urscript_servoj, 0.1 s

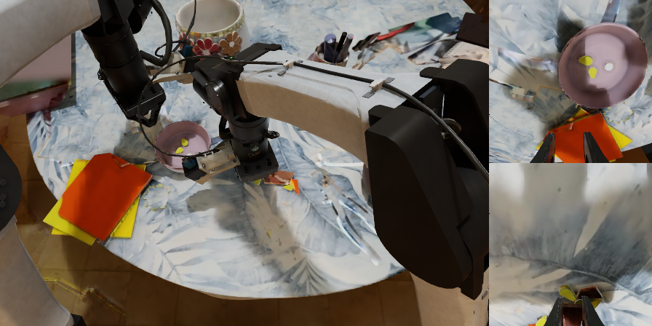R joints 40 125 96 -64 1 -69, 308 7 30, -4 -5 -100, 94 33 -5, 17. L joints -8 115 99 -75 0 44, 376 196 108, -2 1 -100, -79 -61 1, 26. Camera 54 6 556, 46 3 -89, 3 -100 -1
servoj([0.7034, 2.1888, 1.6800, -1.1233, 0.0132, -1.2036]) # right
rq_move(207) # right
servoj([-0.1466, 2.0102, 1.7256, -1.3039, -0.0058, 0.7675]) # left
rq_move(182) # left

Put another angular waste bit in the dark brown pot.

servoj([0.6420, 2.0390, 1.6641, -1.1672, 0.0111, -1.2565]) # right
rq_move(255) # right
servoj([-0.1858, 1.9616, 1.6912, -1.2831, -0.0041, 0.7170]) # left
rq_move(183) # left
